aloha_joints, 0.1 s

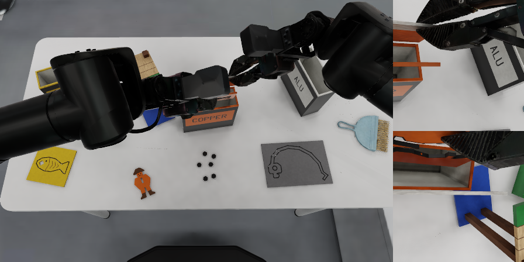R joints -77 -47 76 -96 -20 26 59, 539 -86 218, 14 53 -84, 95 16 26, 4. L joints -73 37 -69 -124 45 70 -14, 472 -32 238, 39 -52 -76, -92 -15 -36, 4. Camera 145 8 848, 37 -1 -93, 0 -100 1
[-1.279, 0.653, -1.203, -2.168, 0.778, 1.213, -0.250, 0.04, -1.335, -0.819, 1.320, -1.674, -0.342, 0.456, 1.022, 0.04]

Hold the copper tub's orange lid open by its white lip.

[-1.249, 0.661, -1.273, -2.106, 0.709, 1.122, -0.267, 0.00, -1.335, -0.819, 1.320, -1.674, -0.342, 0.456, 1.022, 0.00]
